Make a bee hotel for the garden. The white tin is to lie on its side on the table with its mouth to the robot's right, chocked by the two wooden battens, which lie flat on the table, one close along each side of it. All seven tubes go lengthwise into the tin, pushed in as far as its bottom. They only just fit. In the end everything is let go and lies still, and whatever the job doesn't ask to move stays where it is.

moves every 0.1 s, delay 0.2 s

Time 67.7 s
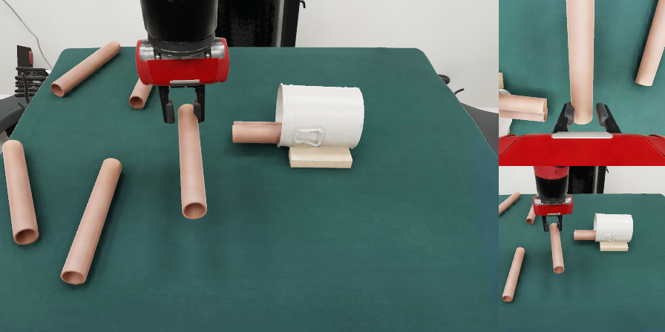C543 R483577361499600499598501521026e500425401

R499497499
hold
hold
R499500500499499500490e498499501
R498502501499495500490e496500500
R496504504500491500490e493501500
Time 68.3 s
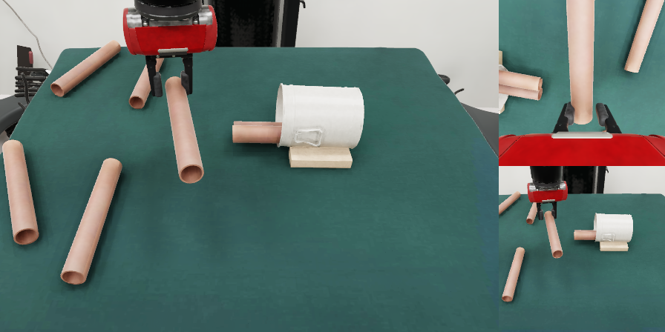C543 R481574362498600498597502522026e496419405

R494506506499487500490e491501500
R493508508498483500490e489502500
R492510511499480501490e487502499
R492511512499477501490e485503499
R492511511498475501490e484503499
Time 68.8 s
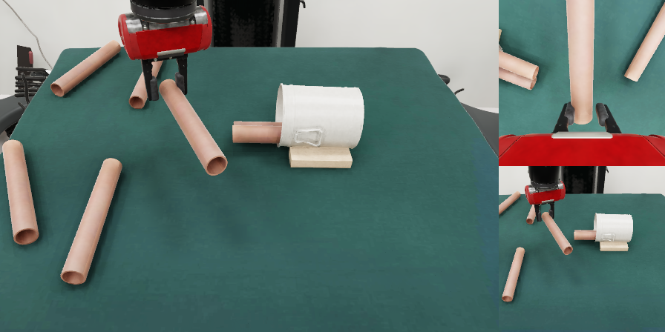C543 R478577365498600496587504549026e493419405

R492512514499475501490e483503500
R493512514499474501490e482504500
R494511513498474501490e482503500
R494510514498474501490e483503501
R495509514498475502490e483503501
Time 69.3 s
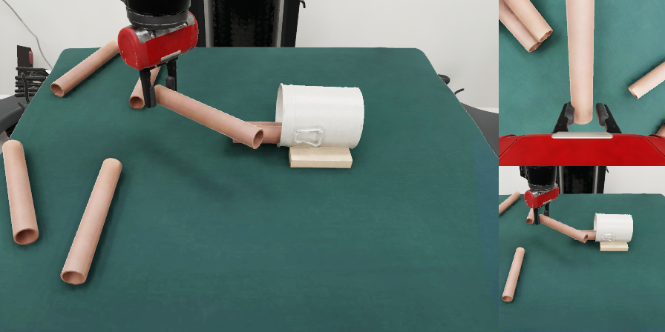C543 R474582370499600491552508585026e485421405

R496508513499478502490e484503501
R498507510499479501490e486503501
R498506508498482501490e487503501
R499505509499486501490e489502501
R499503506499490501490e492501501
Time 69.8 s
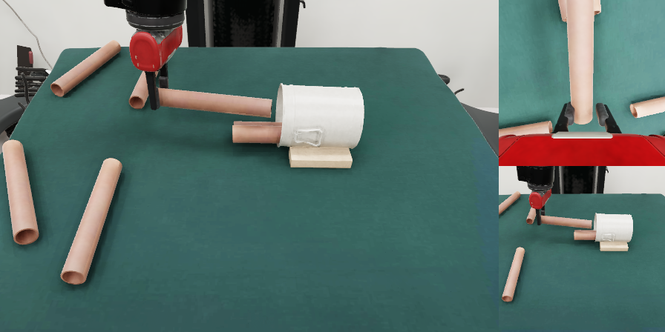C543 R473586376500599487511513599026e479422406

R499502503499494500490e495501500
R500501502e498501500
R499502504
R499501502
hold
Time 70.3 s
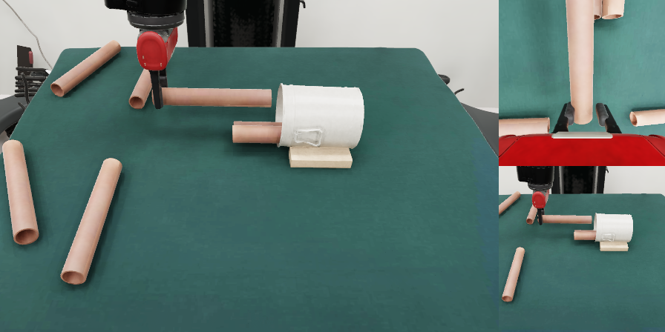C543 R473586377501599486500514599026e476423406

hold
R501505500498501500490
R503510500497501500490
R506512503497501500490
R507512502497501500490
R513508502
R516504502
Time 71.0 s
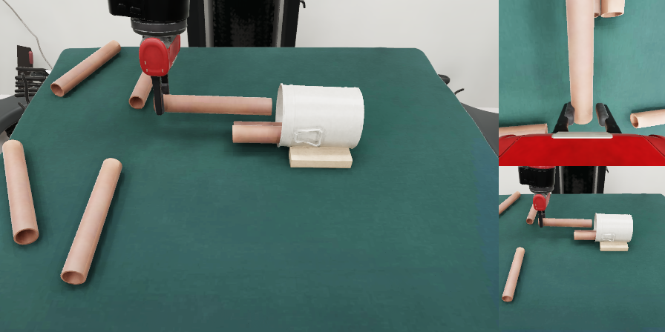C543 R474590376500598481502519598026e477425404

R518501500
R518500500
R518500500
R518500501
R517500501
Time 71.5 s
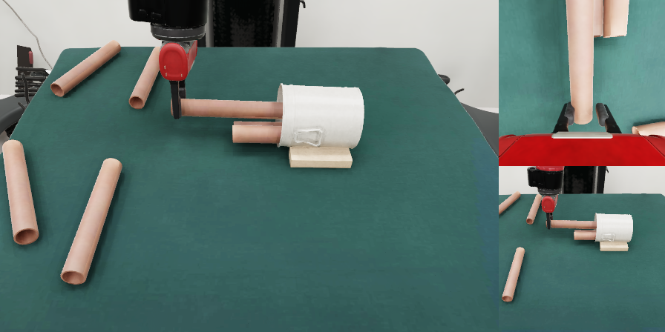C543 R481591377500598481503519598026e483426402

R518500501
R518500500
R518501500
R517501500
R516500501
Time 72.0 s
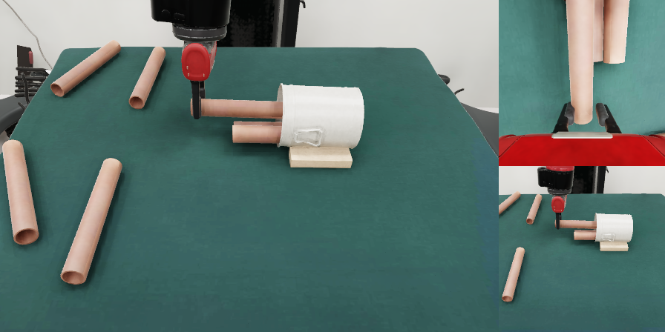C543 R488591377500598481503519598026e490426401

R512500500
R511500500
R511500500
R512500500
R511500501
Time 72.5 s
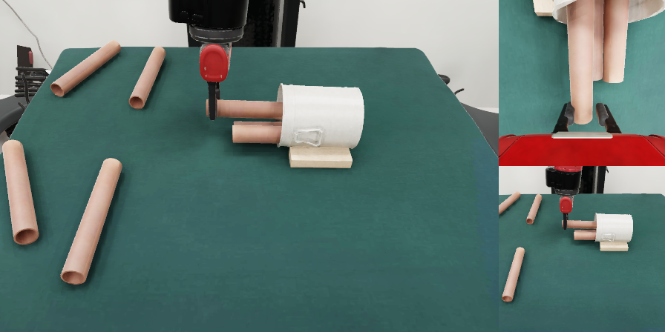C543 R494591377500598481503519598026e496426401

R510501501
R509501501
R509501500
R506500500
R505501500
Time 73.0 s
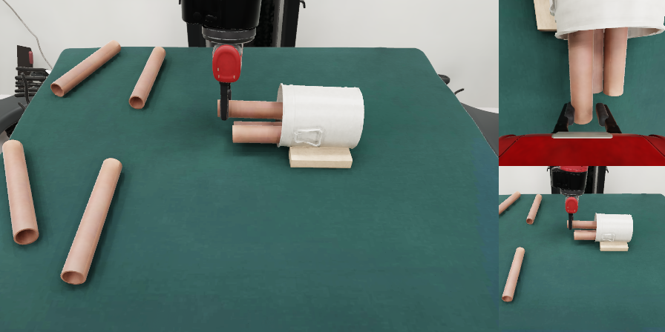C543 R498591377500598481502519598026e500427401

R505501500
R506502501
R506501500
R505501501
R504501500
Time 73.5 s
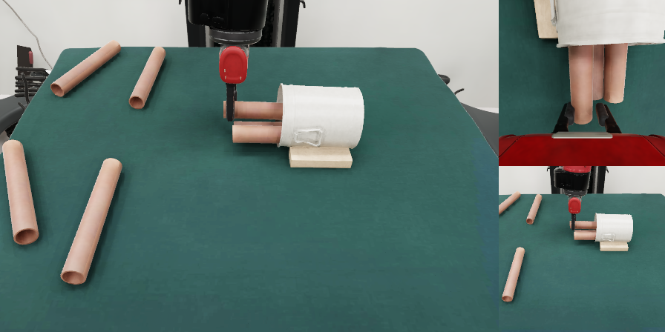C543 R500592377500598481502519598026e502427400

R504501500
R504501500
R504501500
R505501500
R505501500
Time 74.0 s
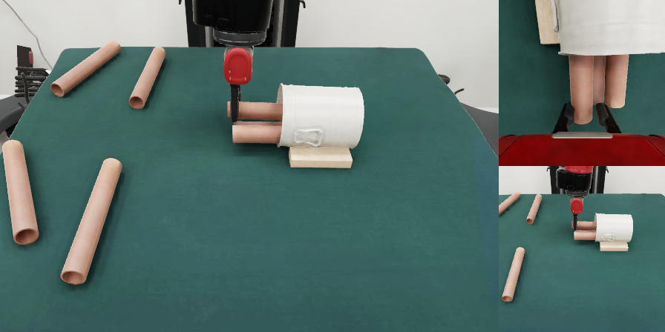C543 R501592378500598481502519598026e504427400

R504501500
R504501500
R504500500
R505500499
R504500499
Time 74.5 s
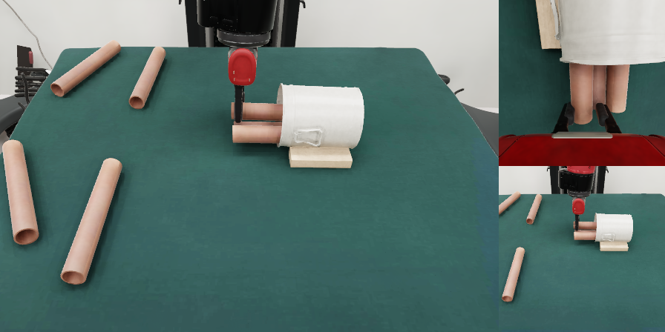C543 R503593378500598481502519598026e505428400

R503500500
hold
hold
hold
R501500500500500500514
R501500500500500500508
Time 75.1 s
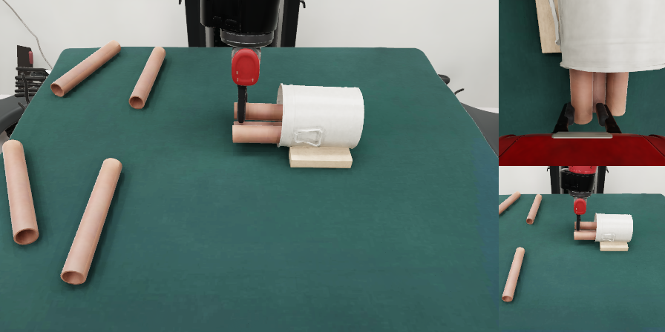C543 R504593378500598481502519598026e506428400

hold
hold
hold
hold
hold
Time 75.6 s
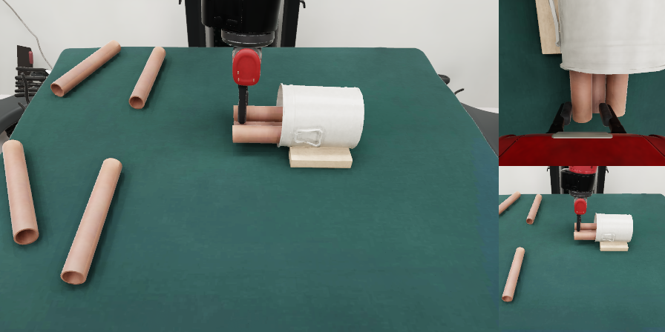C543 R504593378500598481502519598034e507426401

R499489502
R498478504
R498474506500505500508
R499475508500510499508
R500485507500506499505
R500494502
hold
